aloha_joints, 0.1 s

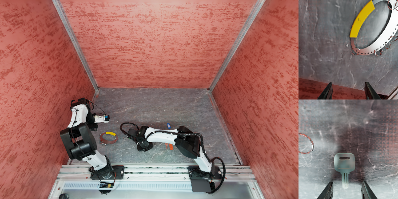R joints 69 125 93 -60 -2 55, 147 75 17, -1 -2 -100, 23 -97 2, 37. L joints 25 94 73 -69 0 98, 262 427 112, -1 0 -100, -96 -29 1, 45. Camera -122 55 895, 63 -1 -78, 0 -100 1
[0.433, 1.639, 1.273, -1.205, 0.000, 1.710, 0.48, 1.208, 2.181, 1.631, -1.040, -0.027, 0.965, 0.40]

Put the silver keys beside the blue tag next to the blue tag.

[0.433, 1.639, 1.273, -1.205, 0.000, 1.710, 0.48, 1.205, 2.182, 1.622, -1.017, -0.022, 0.971, 0.35]
